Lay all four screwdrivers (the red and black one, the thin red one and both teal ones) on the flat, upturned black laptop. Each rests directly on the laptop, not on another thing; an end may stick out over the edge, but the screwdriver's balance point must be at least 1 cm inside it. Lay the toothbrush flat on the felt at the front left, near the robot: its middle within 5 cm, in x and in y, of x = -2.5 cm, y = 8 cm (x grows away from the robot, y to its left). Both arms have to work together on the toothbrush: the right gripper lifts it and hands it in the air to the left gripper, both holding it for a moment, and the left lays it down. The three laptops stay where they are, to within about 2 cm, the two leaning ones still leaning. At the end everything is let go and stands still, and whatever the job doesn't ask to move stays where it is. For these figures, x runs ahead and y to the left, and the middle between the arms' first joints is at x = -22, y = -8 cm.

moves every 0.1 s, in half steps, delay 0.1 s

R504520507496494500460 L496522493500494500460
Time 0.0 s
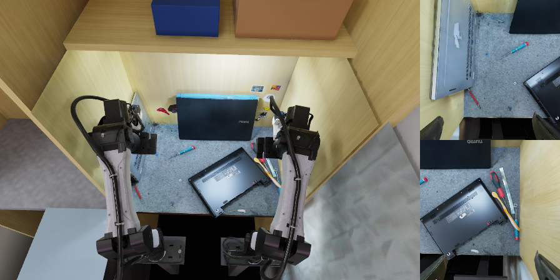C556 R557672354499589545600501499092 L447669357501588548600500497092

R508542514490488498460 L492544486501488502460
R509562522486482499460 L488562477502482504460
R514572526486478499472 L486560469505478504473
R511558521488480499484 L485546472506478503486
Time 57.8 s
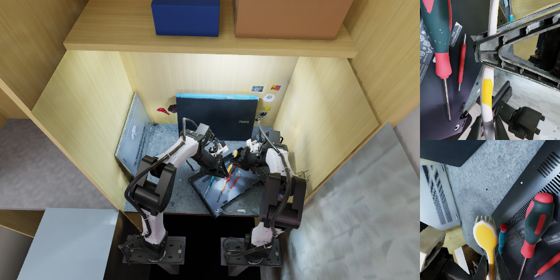C556 R528718369429565526561576477008 L523717351571564473560423478012

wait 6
R498498501500500500528
R498498501500500500528
R500498500500500500519
hold
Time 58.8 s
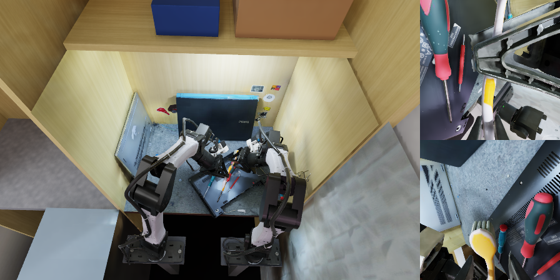C556 R528718369429565526561576477035 L523717351572564472559423475012

hold
hold
R515490494495500487500 L472502494501504511490
R532482488490500473500 L445506491504514520490
R548482493494496463500 L423510496516522526490
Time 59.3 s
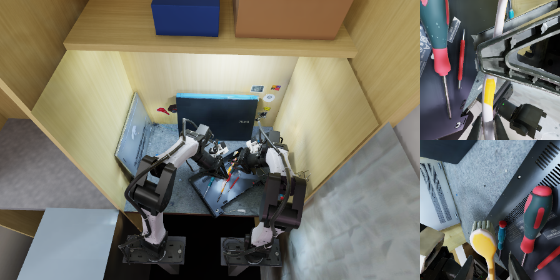C556 R528718366430567523562574472035 L521717348569565468561424477012

R556486500499492455500 L411512511529528525490
R553496501502492461500 L423512516530526523490
R556506500502492461500 L419512514531528524490
R560512493498490458500 L412510508532532526490
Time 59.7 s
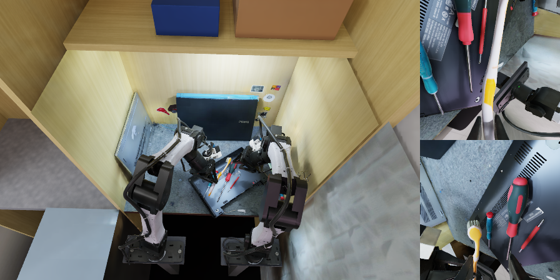C556 R533716364440579516573562472035 L510719345557573463566432467012

R554512494498492462500 L419506509528526523490
R556516495497490461500 L413504508533528523490
R562518492496490459500 L406500502534530525490
R555516493496490463500 L413496499530526523490
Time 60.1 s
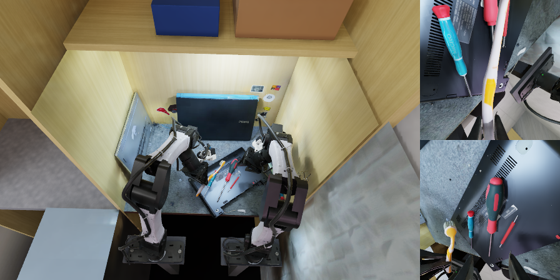C556 R539718362453588511584548474035 L500721345545582464567442452012

R559518491495490462500 L408500492529528525490
R562518490495488460500 L400504490528530528490
R556516491496490463500 L408502490525526525490
R559516491495490462500 L404500490527528526490
